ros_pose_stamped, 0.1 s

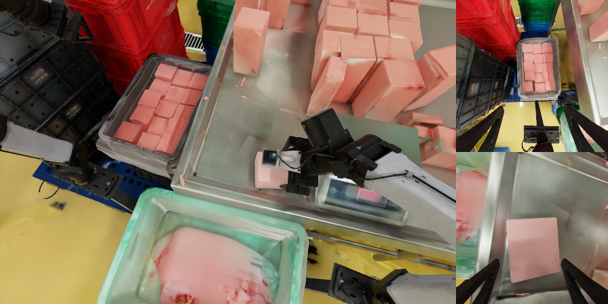R 201 -121 91, 6 45 -89, 94 27 20, 94. L 270 490 278, 48 2 -88, 2 -100 -1, 94. Camera -81 -73 705, 40 16 -90, 37 -93 0
right_pose: {position: {x: 0.2008, y: -0.1213, z: 0.0906}, orientation: {x: -0.570, y: -0.788, z: -0.206, w: 0.111}}
right_gripper: {position: 0.0940}
left_pose: {position: {x: 0.2702, y: 0.4899, z: 0.2777}, orientation: {x: -0.969, y: -0.010, z: -0.248, w: 0.010}}
left_gripper: {position: 0.0945}

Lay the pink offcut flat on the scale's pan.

right_pose: {position: {x: 0.2041, y: -0.1160, z: 0.0840}, orientation: {x: -0.578, y: -0.780, z: -0.215, w: 0.105}}
right_gripper: {position: 0.0946}
left_pose: {position: {x: 0.2701, y: 0.4900, z: 0.2777}, orientation: {x: -0.969, y: -0.010, z: -0.248, w: 0.010}}
left_gripper: {position: 0.0946}
